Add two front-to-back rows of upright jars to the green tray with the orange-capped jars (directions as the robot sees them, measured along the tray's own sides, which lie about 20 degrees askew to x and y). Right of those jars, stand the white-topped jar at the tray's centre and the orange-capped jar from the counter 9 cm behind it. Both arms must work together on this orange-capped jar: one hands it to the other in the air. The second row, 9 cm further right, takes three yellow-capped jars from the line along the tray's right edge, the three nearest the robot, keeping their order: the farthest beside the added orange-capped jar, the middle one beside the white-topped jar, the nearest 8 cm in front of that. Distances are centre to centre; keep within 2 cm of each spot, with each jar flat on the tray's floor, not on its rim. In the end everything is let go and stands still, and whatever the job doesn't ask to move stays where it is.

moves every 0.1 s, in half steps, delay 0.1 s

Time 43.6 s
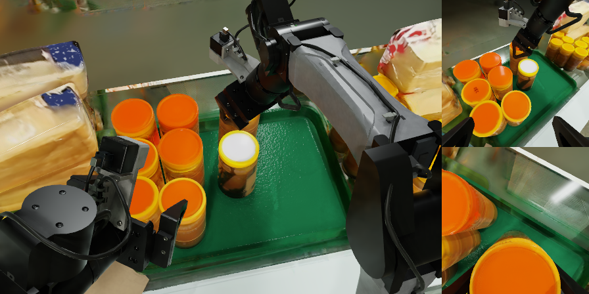C558 R505649364468590529574505567073 L475619310537550579592495461091

R480450538530512504490 L442548467467490522500
R493458537526512502490 L452546469469492520500
R495462536524510501490 L460542470471494518500
R491464533524508501490 L466540469473496516500
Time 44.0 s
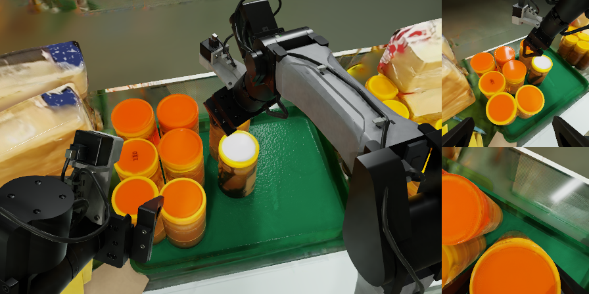C558 R502651363469590530576504565073 L468620309529555579594496468091

R489462533524506501490 L468538471474498514500
R489462535524506501490 L470538471476498515500
R489462537522506503490 L470536469476498515500
R489466535522506501490 L474536470476500515500
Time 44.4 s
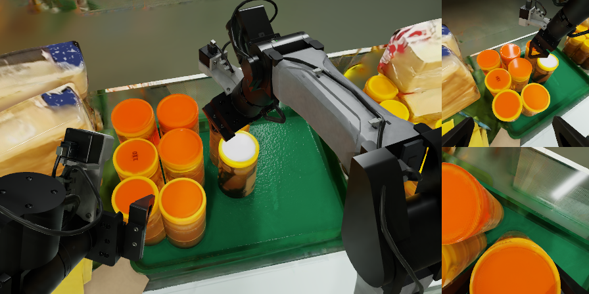C558 R501653361470591528576505564073 L465620310526556578596497470091

R489466535522506501490 L474534470476500513500
R491466535522504501490 L480534471476500513500
R491466537522504503490 L484536469476502511500
R491464537522504503490 L488538468476502511500
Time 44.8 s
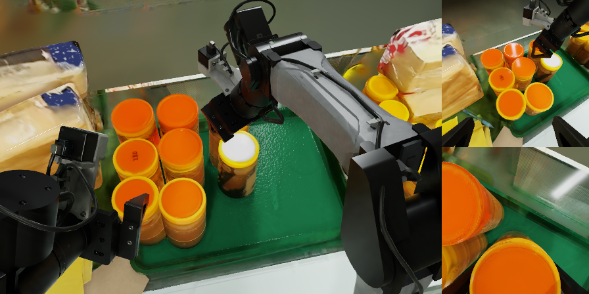C558 R501653361471591529577504564073 L463619310524557579596498472091

R491464537522504503490 L488538470476502511500
R491464537522504503490 L488538470476502511500
R491466535522504503490 L488538470478502511500
R493466533520502503490 L490536474480502509500
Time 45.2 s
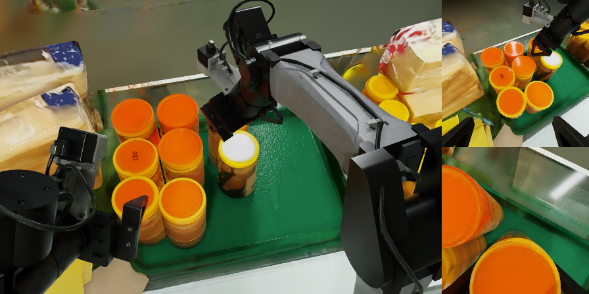C558 R501652362471591530577503563073 L463620309524558578596498472091

R494470525516502502490 L491536479480502509500
R497474518512502504490 L492528483485502508500
R498476512508500503490 L494520487489500505500
R497478508506500503490 L495512491493500503500
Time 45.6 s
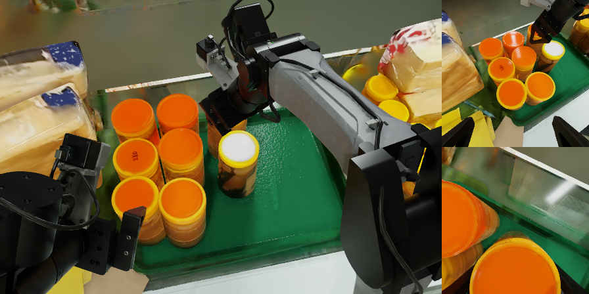C558 R500651365471589535578500563073 L462623306523564573596499471091

R497482506 L498506498
R497488504
R500492502
R500496500
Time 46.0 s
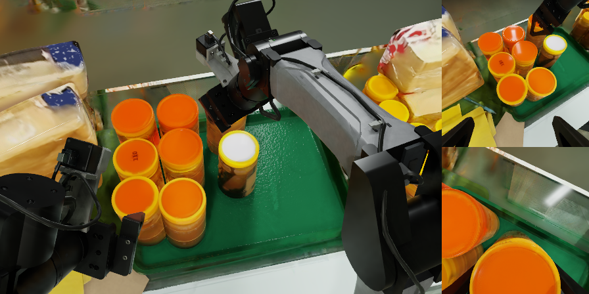C558 R500649365471588537578499563073 L462624305522566572596500471091

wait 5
R500518500496500497490
R500536500492500497490
R500548500489500494490
R500560500487500494490
R500564500485500494490
R500568500485500494490
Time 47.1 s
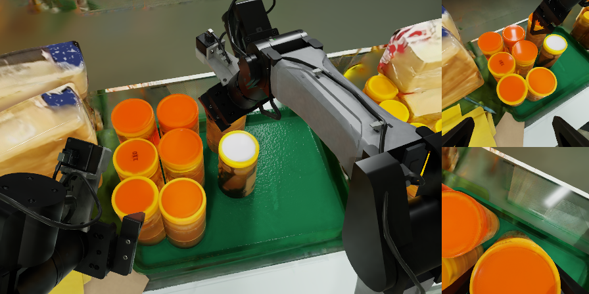C558 R500649366471588537578499563073 L462624306522566572596500471091

R500564500485500494514
R500556500487500494512
R500552500489500494510
R506566487481500493500
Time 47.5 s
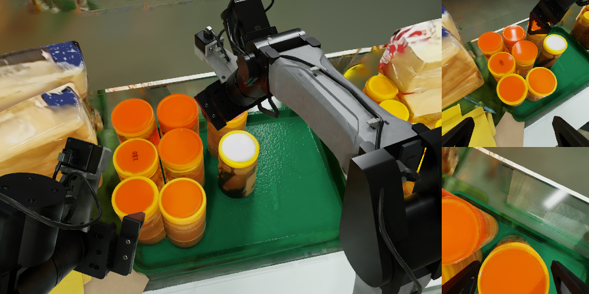C558 R499648368470587540578498563084 L462624306522566572596500471091

R510580475475500490500
R510582473473500490500
R512548471483500494500
R512508469492500497500
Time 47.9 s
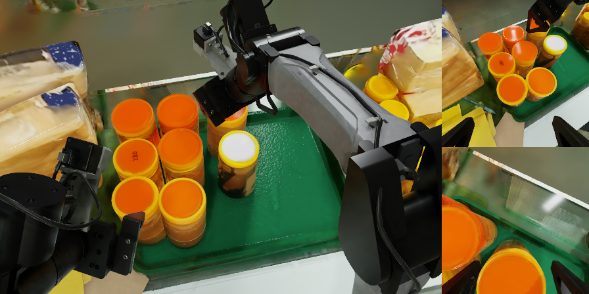C558 R499649369470586540578498563084 L462624306522566572596500471091

R527456469504498501500
R540414473514498502500
R566422479510496499500
R589456484503494492500
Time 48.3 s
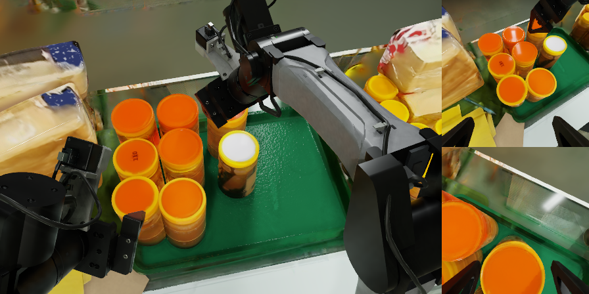C558 R501643367469585543578497562084 L462624306522566572596500471091

R600500490492492487500
R599518488486488484500
R593516487486486484500
R589514488488484486500
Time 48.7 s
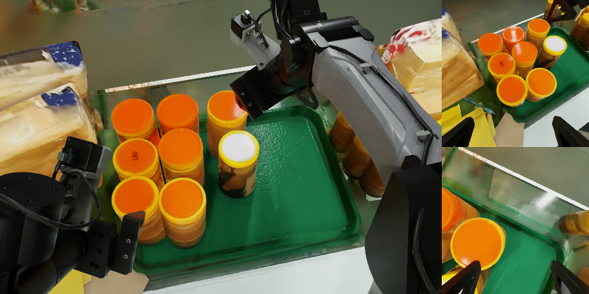C558 R516640368474586544579493561084 L462624306522566572596500471091

R588516492486484486500
R588524490484484486500
R588528490482484485500
R587532488482484487500
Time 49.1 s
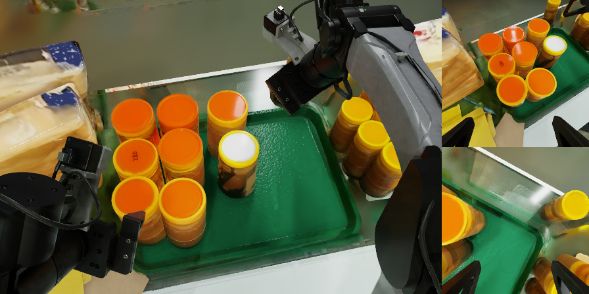C558 R531640370479588541577489562084 L462624306522566572596500471091

R587530488482484487500
R587528488482484487500
R583530488481484489489
R573532486481484489489
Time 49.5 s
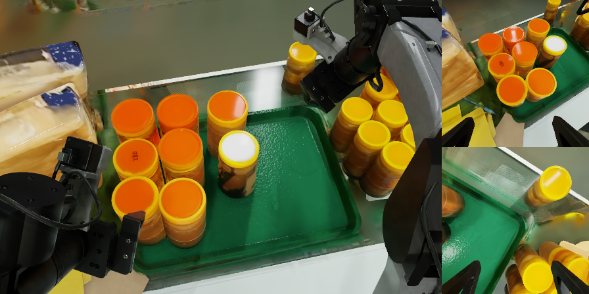C558 R546642372484591538575487564082 L462624306522566572596500471091

R561534482481484491494
R549532481481486493500
R539528481482488495500
R529532482482490497500
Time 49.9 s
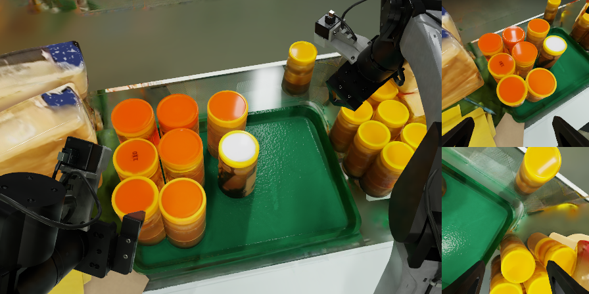C558 R556644373487593534572486567074 L462624306522566572596500471091

R519536480482492497500
R515538480482492499500
R513538480482494499500
R515536480482496499500
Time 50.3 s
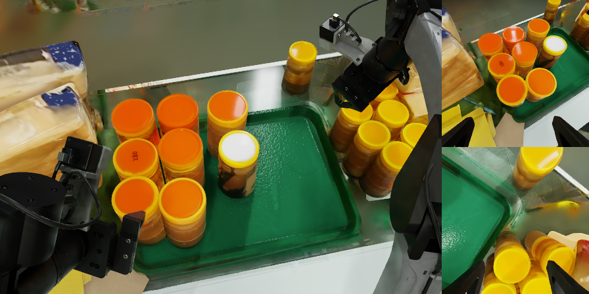C558 R558647373487594531571487569074 L462624306522566572596500471091

R515534482484496500500
R515532482484496500500
R513528482486496500500
R511522481486496500500
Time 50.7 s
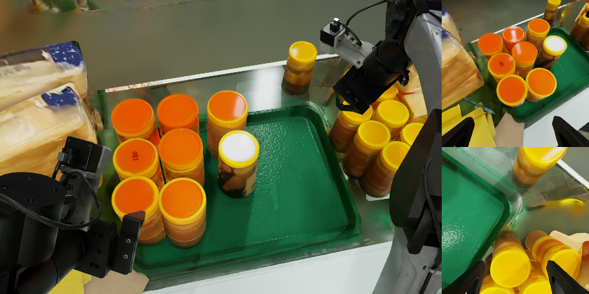C558 R559649373487595529571488570074 L462624306522566572596500471091

R509520479486496500500
R507518479488496500500
R507520479486496500500
R507522477486496500500
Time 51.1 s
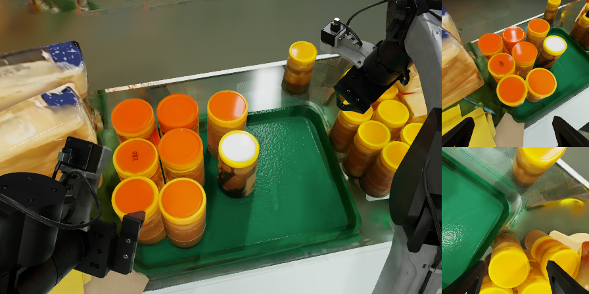C558 R560649374487595529570488570074 L462624306522566572596500471091

R507518481488498500500
R504512486492498501500
R501506492
R501502496
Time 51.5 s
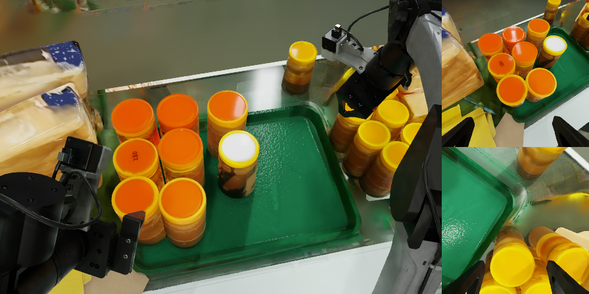C558 R561652371486596524570492571074 L462624306522566572596500471091

hold
hold
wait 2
R503518496494500501500
R505536491490500503500
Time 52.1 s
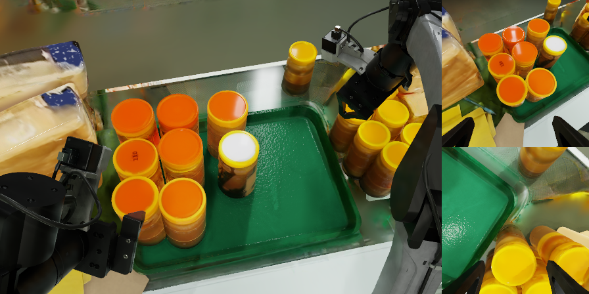C558 R561652371486596523569493572074 L462624306522566572596500471091

R503548490486500502500
R501550492486500502500
R497542492488500502500
R497532492490500503500
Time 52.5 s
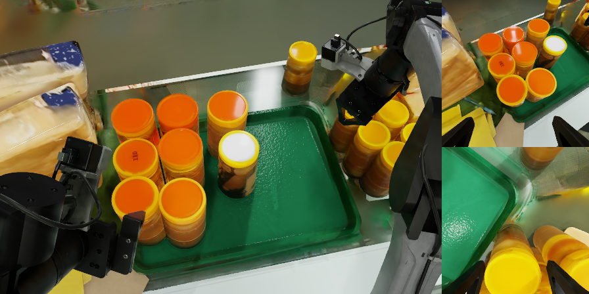C558 R562658370485597517570498572074 L462624306522566572596500471091

R497520493494500501500
R497514493
R497510493496500501468
R497508493496500501468
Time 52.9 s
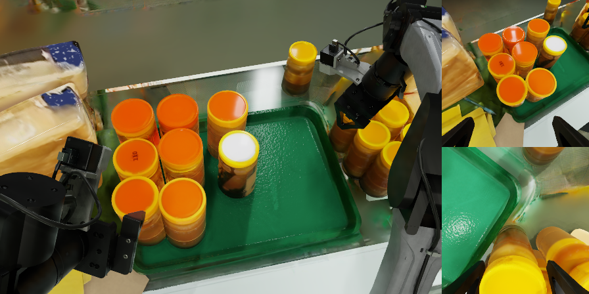C558 R562661370485598515570500572067 L462624306522566572596500471091

R497508495496500501483
R497508495498500502484
R497508495498500502484
R495464507502500502490
R493420521506500501490
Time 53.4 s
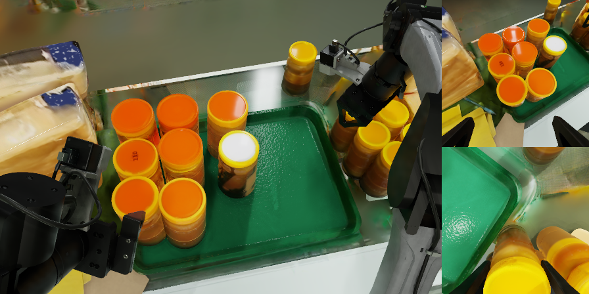C558 R562661370485598514570500572059 L462624306522566572596500471091

R493392523506500501490
R493370519510500501490
R468406499508498501490
R440452481501494504490
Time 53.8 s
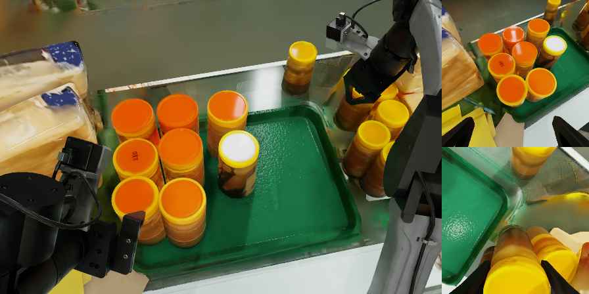C558 R563648376486597519570497572059 L462624306522566572596500471091

R411486475499490504490
R394478481508488503490
R394458495520490503490
R400436508532494503490
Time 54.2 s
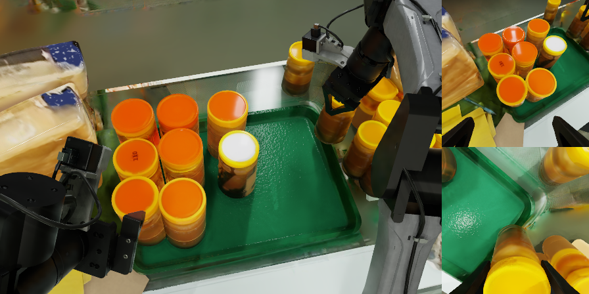C558 R551654371483598507564506577059 L462624306522566572596500471091

R406424519540496504490
R406428519538496505490
R407444517534496505490
R413456516528496504490
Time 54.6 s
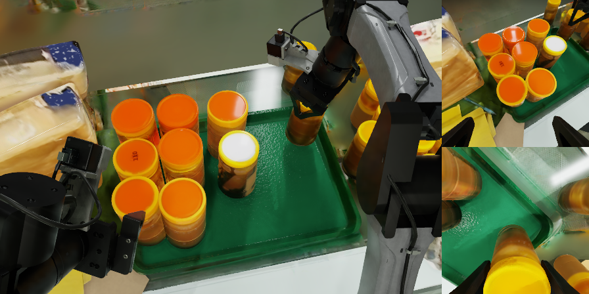C558 R536653370482598511558502581059 L462624306522566572596500471091

R425458514526498504490
R439454516526500504490
R459452518526504504490
R473456516522506503490
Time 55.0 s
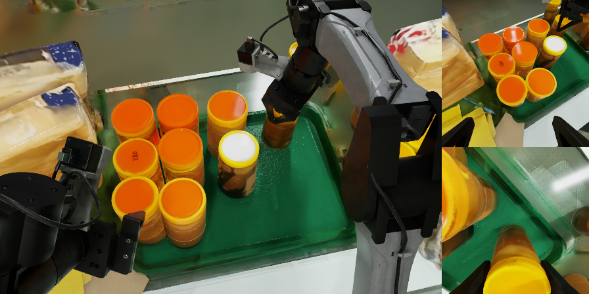C558 R525656369481598511554501584059 L462624306522566572596500471091

R481460518520506501490
R484464516518506501490
R484468514516504502490
R482474514514504502490
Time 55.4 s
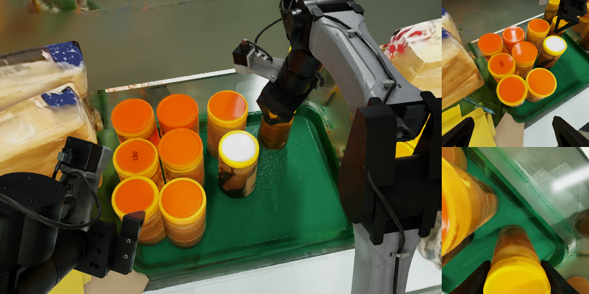C558 R524656369482598512555500583059 L462624306522566572596500471091

R482478514512504502490
R480482513510504501490
R480486511510502501490
R484486514510502501490
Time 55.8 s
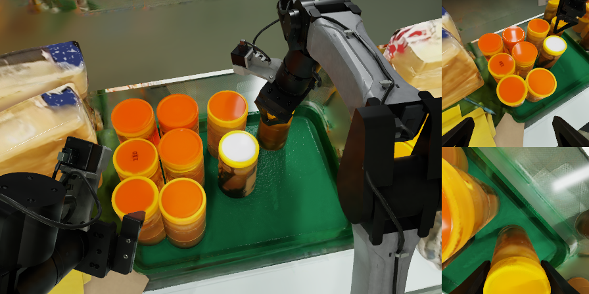C558 R523657369482598512555500583059 L462624306522566572596500471091

R486484514510504501490
R488484514510504501490
R488482514510504501490
R488480514512502502490
